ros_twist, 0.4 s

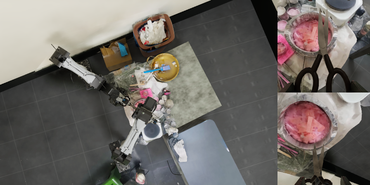R 241 -72 172, -14 13 -98, -80 -60 4, 47. L 184 28 135, 37 -59 -71, -83 -56 3, 73. Camera 253 -49 1489, 3 7 -100, 92 -38 0

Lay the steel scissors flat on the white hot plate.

right_twist: {linear: {x: 0.000, y: 0.004, z: -0.003}, angular: {x: -0.01, y: -0.01, z: 0.01}}
right_gripper: {position: 0.046}
left_twist: {linear: {x: -0.006, y: -0.002, z: -0.001}, angular: {x: -0.01, y: 0.00, z: -0.06}}
left_gripper: {position: 0.033}
